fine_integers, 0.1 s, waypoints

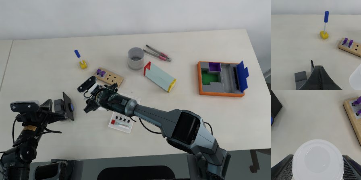R 299 154 119, 39 35 -85, 67 -74 1, 63. L 238 307 234, 86 -2 -51, -3 -100 -1, 0. Camera 10 -5 860, 39 -1 -92, -5 -100 -1
29864,15353,11859,-26599,-10298,-7544,6287,23779,30704,23365,27231,-416,15553,0

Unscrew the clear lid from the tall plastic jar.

30016,15213,11905,-26638,-10215,-7540,2247,23779,30708,23338,27241,-408,15453,0
